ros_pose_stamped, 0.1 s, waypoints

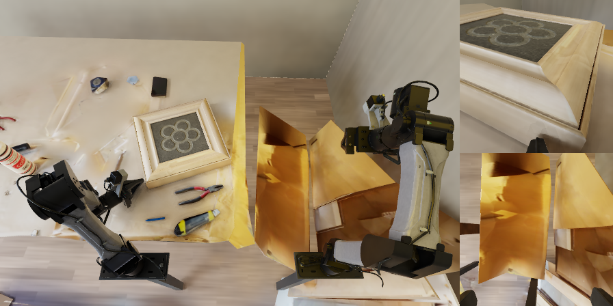R 275 -356 313, 44 2 -90, -2 -100 -3, 92. L 288 336 33, 68 -71 -19, -72 -70 6, 0. Camera -121 16 936, 51 -1 -86, -1 -100 1
right_pose: {position: {x: 0.2749, y: -0.3564, z: 0.3129}, orientation: {x: -0.974, y: 0.012, z: -0.224, w: 0.013}}
right_gripper: {position: 0.0920}
left_pose: {position: {x: 0.2879, y: 0.3365, z: 0.0330}, orientation: {x: 0.719, y: -0.283, z: 0.575, w: 0.268}}
left_gripper: {position: 0.0000}

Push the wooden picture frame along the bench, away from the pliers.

right_pose: {position: {x: 0.2748, y: -0.3563, z: 0.3130}, orientation: {x: -0.974, y: 0.013, z: -0.224, w: 0.013}}
left_pose: {position: {x: 0.2888, y: 0.3378, z: 0.0365}, orientation: {x: 0.719, y: -0.284, z: 0.587, w: 0.243}}
